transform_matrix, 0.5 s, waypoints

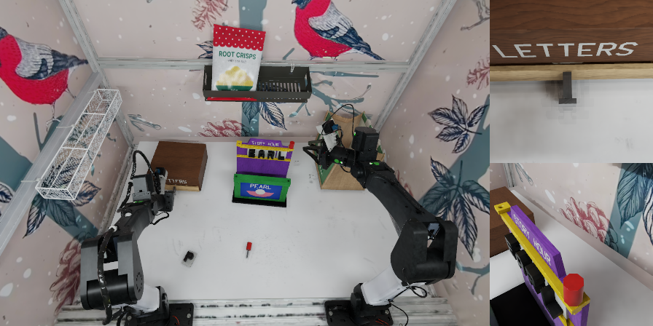R 458 -176 284, 63 71 -31, 75 -66 0, 29. L 378 335 94, 64 -7 -76, -10 -100 1, 45. Camera -128 72 919, 63 -3 -78, -2 -100 2
right matrix: 0.212 0.747 0.630 0.458 0.233 -0.664 0.710 -0.176 0.949 -0.004 -0.315 0.284; gripper: 0.029
left matrix: 0.758 -0.099 0.644 0.378 -0.070 -0.995 -0.071 0.335 0.648 0.009 -0.762 0.094; gripper: 0.045

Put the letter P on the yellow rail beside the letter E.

right matrix: 0.212 0.748 0.629 0.458 0.233 -0.664 0.710 -0.176 0.949 -0.004 -0.315 0.284; gripper: 0.030
left matrix: 0.938 -0.307 0.159 0.260 -0.308 -0.951 -0.019 0.273 0.158 -0.031 -0.987 0.093; gripper: 0.040
